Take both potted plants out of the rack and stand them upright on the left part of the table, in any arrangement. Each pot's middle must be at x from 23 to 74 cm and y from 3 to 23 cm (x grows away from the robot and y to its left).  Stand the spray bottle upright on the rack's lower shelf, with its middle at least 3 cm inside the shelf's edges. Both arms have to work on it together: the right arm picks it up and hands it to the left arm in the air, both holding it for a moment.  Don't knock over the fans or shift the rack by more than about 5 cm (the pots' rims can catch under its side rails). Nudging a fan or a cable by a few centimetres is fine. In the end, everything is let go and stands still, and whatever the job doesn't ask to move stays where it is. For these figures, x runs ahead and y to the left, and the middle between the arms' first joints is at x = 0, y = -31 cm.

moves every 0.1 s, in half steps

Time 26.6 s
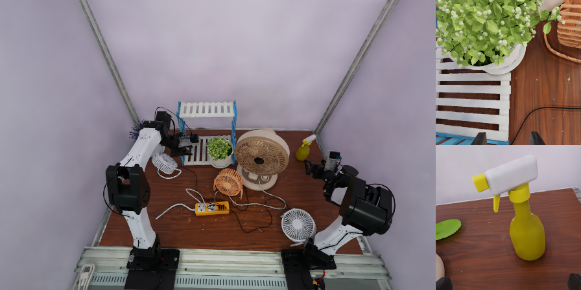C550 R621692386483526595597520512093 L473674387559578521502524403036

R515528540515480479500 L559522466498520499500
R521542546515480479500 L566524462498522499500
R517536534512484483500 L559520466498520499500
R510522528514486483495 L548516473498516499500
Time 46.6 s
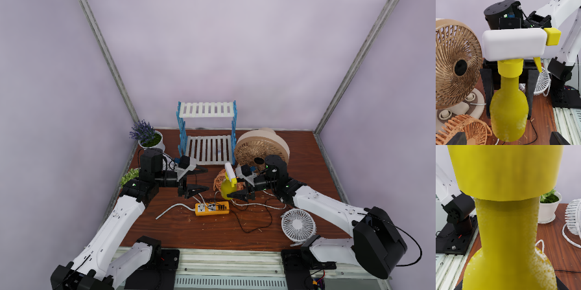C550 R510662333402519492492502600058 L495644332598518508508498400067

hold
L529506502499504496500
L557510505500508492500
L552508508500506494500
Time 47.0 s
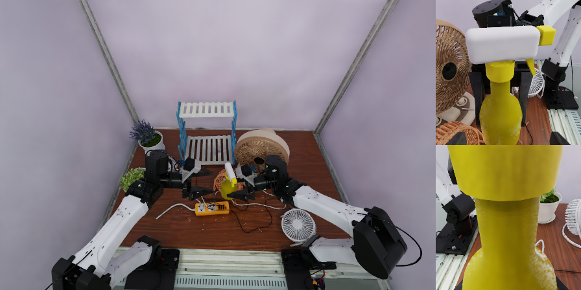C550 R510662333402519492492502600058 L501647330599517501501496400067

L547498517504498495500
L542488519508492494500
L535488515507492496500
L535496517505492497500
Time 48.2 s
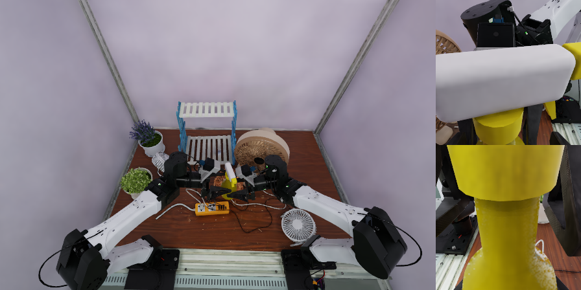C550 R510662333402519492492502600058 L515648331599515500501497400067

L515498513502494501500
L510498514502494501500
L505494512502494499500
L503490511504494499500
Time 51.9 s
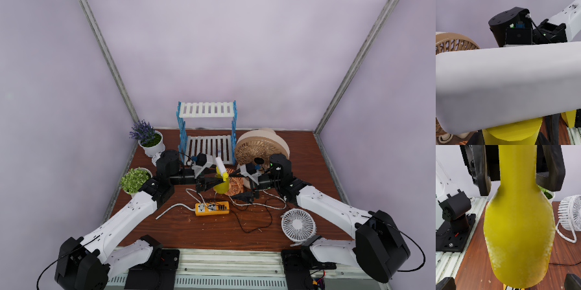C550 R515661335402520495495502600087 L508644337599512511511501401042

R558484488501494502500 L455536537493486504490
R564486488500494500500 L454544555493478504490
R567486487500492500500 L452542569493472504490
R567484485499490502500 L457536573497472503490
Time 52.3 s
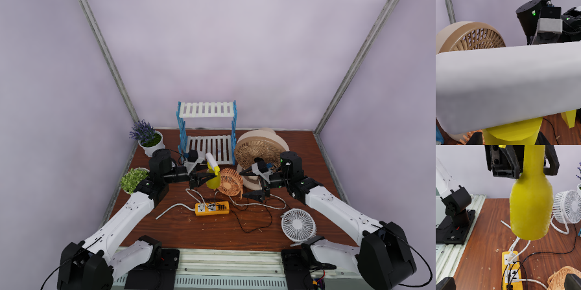C550 R526661337402520497497502600087 L501647345596513523523499403042

R563478486501490502500 L460534578497470503490
R541476481503488505500 L464540583498468501490
R520480475501488504500 L465544586496464501490
R506484475501488504500 L470544585496464501490
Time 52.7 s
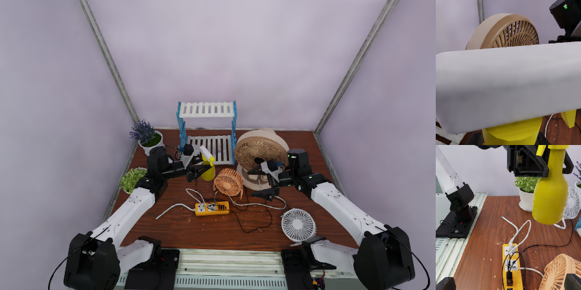C550 R532660337402521495496503600087 L495651357592514538538499408042

R501484482501492504500 L471544587498462501490
R500480487503494505500 L474544592500462500490
R499478489503494505500 L476548591500462500490
R500480492503496503500 L478550594500460500490
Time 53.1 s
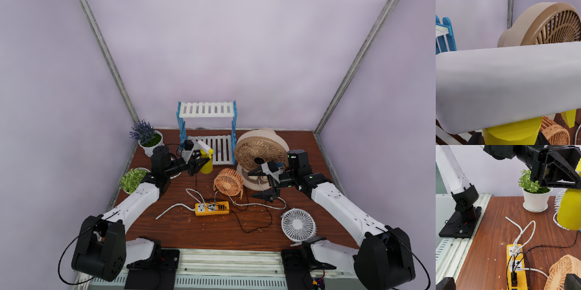C550 R532659335402520493494503600087 L492658369584515552553498415042

R499486496 L480548592500458500490
R501496498 L483546591502458501490
R501502498 L485546591502458501490
R500502500 L489544591504460499490
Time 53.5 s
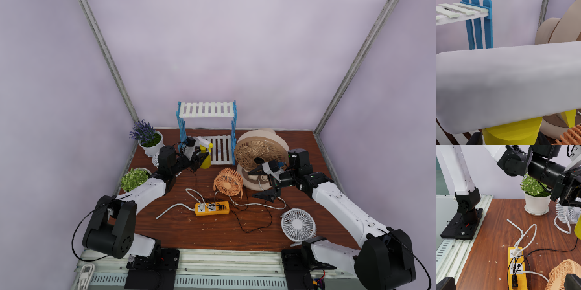C550 R532658335402519492492502600087 L490667382572518567568497427042

L489536591506460500490
L490526595509458499490
L490518595511458499490
L488518595511458499490
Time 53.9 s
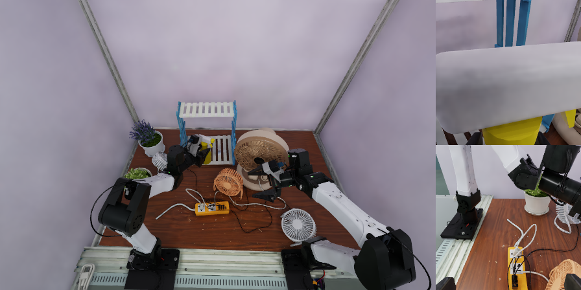C550 R532658335402519492492502600087 L490674395559519578580498440042

L486526592509458499490
L486530592507458498490
L487532590507458498490
L487520563507468498490
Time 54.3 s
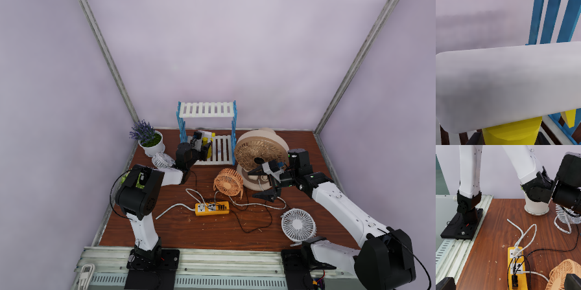C550 R532658335402519492492502600087 L489681408544518588589499455042

L487524548507474498490
L488528538504478499490
L494536540504482499490
L496538532502484499490
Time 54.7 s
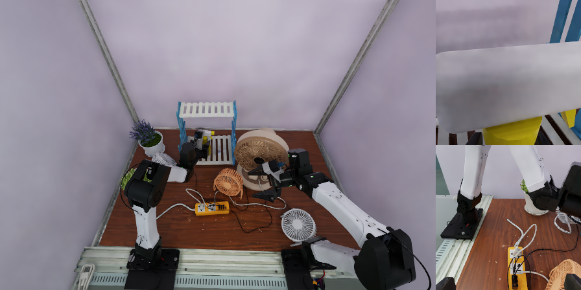C550 R532658335402519492492502600087 L487685414536518592593500464042

L496534520502490499490
L498526512504492499490
L500520508504494499490
L500522506504496499490
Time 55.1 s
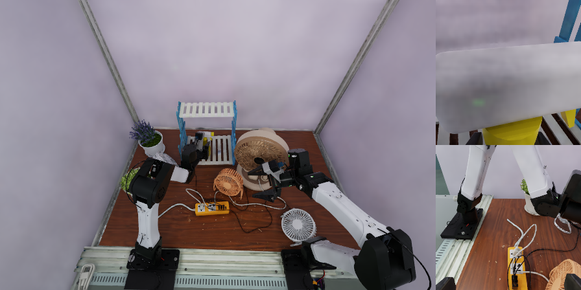C550 R532658335402519492492502600087 L487689415533517593594500466042

L503526505
L503528503
L501530502
L502524501
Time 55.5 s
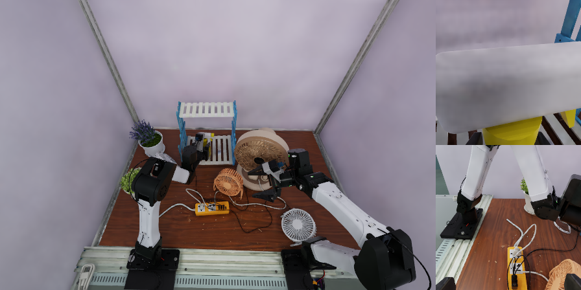C550 R532658335402519492493502600087 L487691416533516593594500467042

L502520501
L500516500
L500518500
L500518500
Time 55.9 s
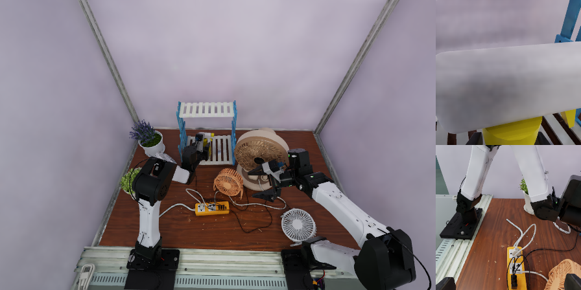C550 R532658335402519493493502600087 L487691416533515593594500467042

L501520498
L501518498
L501512498
L501506498
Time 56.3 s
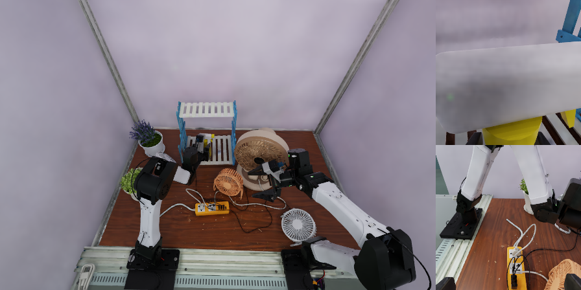C550 R532658335402519493493502600087 L487693416532516593594500467042

hold
L499504498
L499506498
L499506498
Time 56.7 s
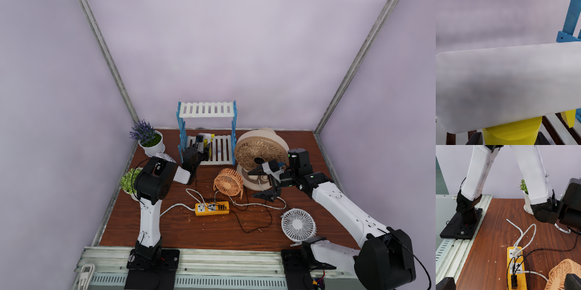C550 R532658335402519493493502600087 L487692416532515593595500468042

L499506498
hold
hold
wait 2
L500500500500500500539
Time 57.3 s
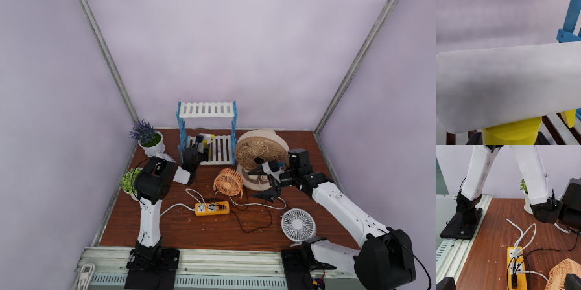C550 R532658335402519493493502600087 L487693416532516593595500468044

L500500500500500500539
L500500500500500500534
hold
L500506500
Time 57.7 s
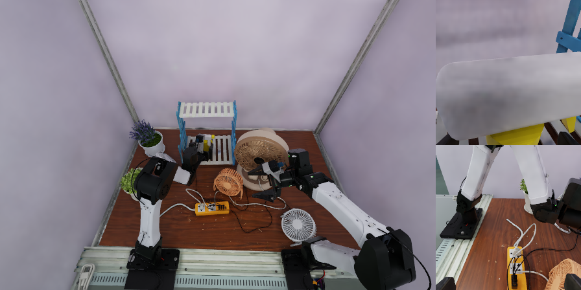C550 R532658335402519493493502600087 L487692416532515594595500468079

L500506500
L500506500
L491502474
L482498450
L476486428
L477448430507500498500
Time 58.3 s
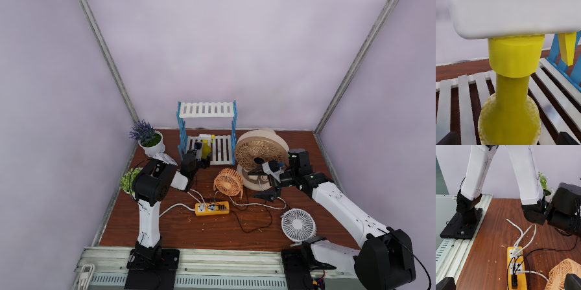C550 R532658335402519493493502600087 L484699406532523592595500467079

L482420444514500494500
L489426467516500495500
L487426460512500495500
L482422444507500498500
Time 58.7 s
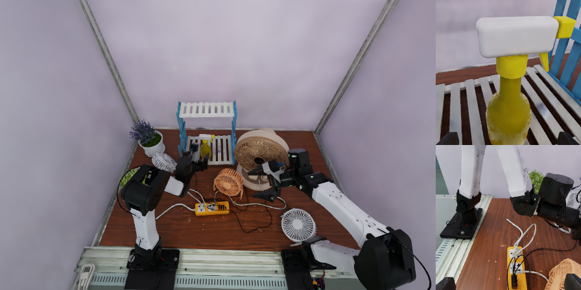C550 R532658335402519493493502600087 L481691399532519593594500467079

L485430454507500498500
L493446475507500498500
L500484494
L499504496
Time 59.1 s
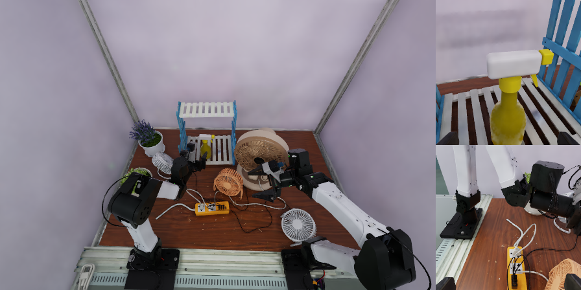C550 R532658335402519493493502600087 L480683395533514593594500467079

L499504496
L499504496
hold
hold
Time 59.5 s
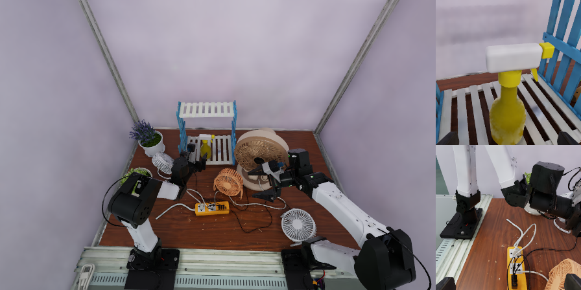C550 R532658335402519493493502600087 L480685395532516593594500467079

L500492500
L500490500
L500490500
L500490500
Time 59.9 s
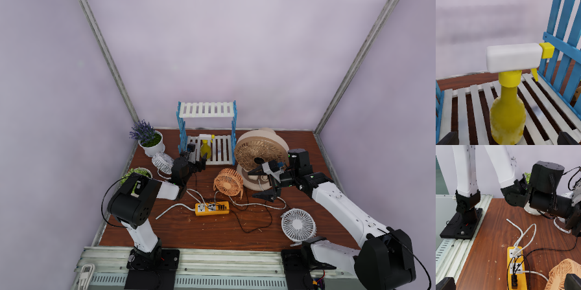C550 R532658335402519493493502600087 L480684395532516593594500467079

L500494500
hold
hold
hold
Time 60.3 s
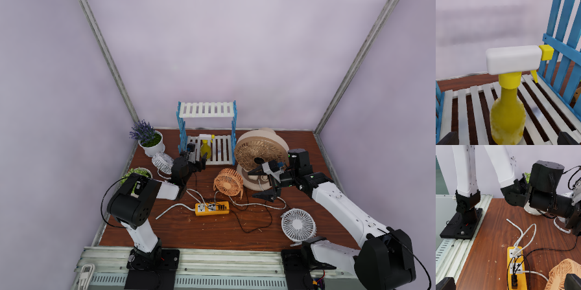C550 R532658335402519493493502600087 L480684395532516593595500467079

hold
hold
hold
hold
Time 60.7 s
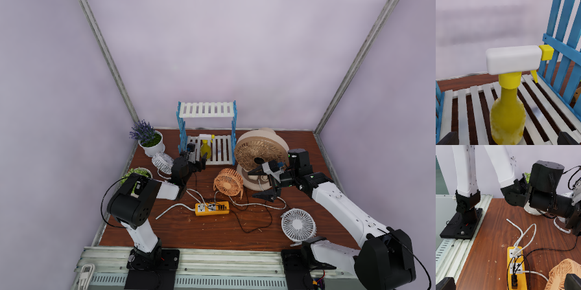C550 R532658335402519493493502600087 L480684395532516593595500467079

hold
hold
hold
hold
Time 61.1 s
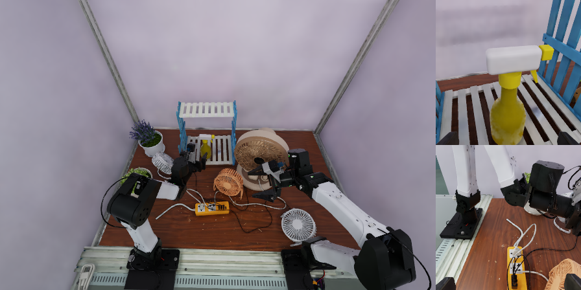C550 R532658335402519493493502600087 L480684395532516593595500467079

hold
hold
hold
hold
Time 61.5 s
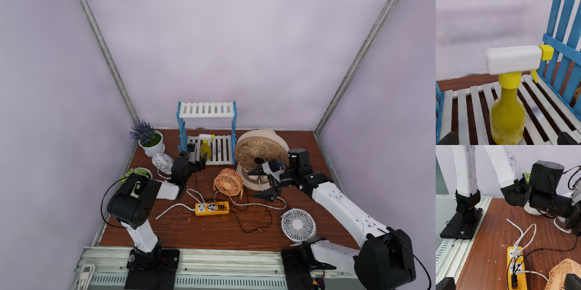C550 R532658335402519493493502600087 L480684395532516593595500467079

done
